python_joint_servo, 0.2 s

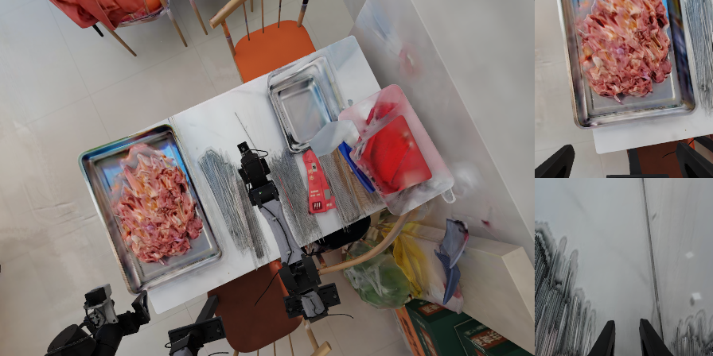R joints 8 134 108 -30 0 -3, 582 -149 69, 56 8 -82, 17 -99 2, 23. L joints 12 77 99 -85 7 11, 275 271 314, 44 -1 -90, -1 -100 1, 92. Camera 454 -176 1031, 5 -2 -100, -27 -96 0
right.servo_j([0.138, 2.332, 1.890, -0.519, 0.001, -0.053])
right.gripper.move(0.023)
left.servo_j([0.211, 1.348, 1.720, -1.480, 0.117, 0.191])
left.gripper.move(0.092)

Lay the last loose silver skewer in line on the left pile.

right.servo_j([0.077, 2.466, 2.107, -0.639, -0.093, -0.158])
right.gripper.move(0.024)
